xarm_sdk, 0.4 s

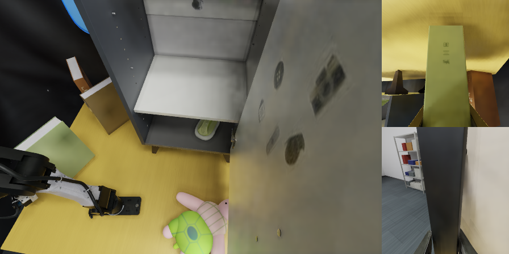R -149 -153 488, -45 89 -1, 89 45 0, 28. L 102 545 120, 62 -38 -69, 52 86 -1, 39. Camera -165 -6 834, 55 2 -84, 0 -100 -2
right.set_servo_cartesian([-149.0, -153.5, 488.2, 173.3, -89.6, 123.2])
right.set_gripper_position(261)
left.set_servo_cartesian([101.8, 544.8, 119.8, -179.5, 46.5, 149.1])
left.set_gripper_position(363)

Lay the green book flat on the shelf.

right.set_servo_cartesian([-151.0, -153.7, 485.1, 124.0, -89.1, 172.1])
right.set_gripper_position(0)
left.set_servo_cartesian([120.4, 527.7, 170.1, -198.2, 35.8, 128.6])
left.set_gripper_position(311)
